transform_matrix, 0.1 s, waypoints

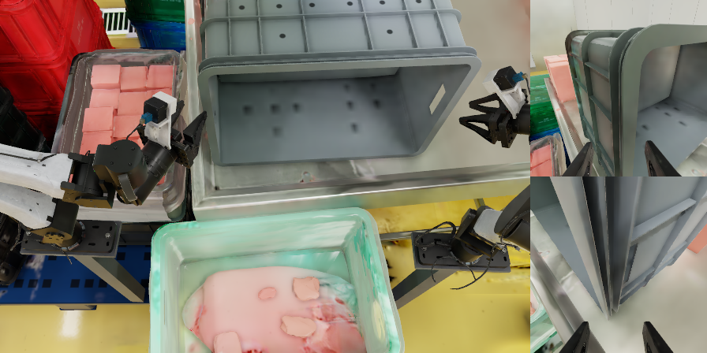R 221 -406 195, 48 70 -53, 84 -55 3, 46. L 153 148 260, 90 -44 -2, -44 -90 0, 47. Camera -317 7 938, 45 0 -89, 3 -100 2
right matrix: 0.270 0.836 0.477 0.221 0.462 -0.547 0.698 -0.406 0.845 0.032 -0.534 0.195; gripper: 0.046
left matrix: 0.016 -0.445 0.896 0.153 -0.004 -0.896 -0.445 0.148 1.000 0.004 -0.016 0.260; gripper: 0.047

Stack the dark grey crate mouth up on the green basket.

right matrix: 0.271 0.834 0.481 0.221 0.426 -0.552 0.717 -0.399 0.863 0.010 -0.505 0.204; gripper: 0.045
left matrix: 0.007 -0.437 0.900 0.153 -0.011 -0.900 -0.436 0.149 1.000 -0.007 -0.012 0.258; gripper: 0.046
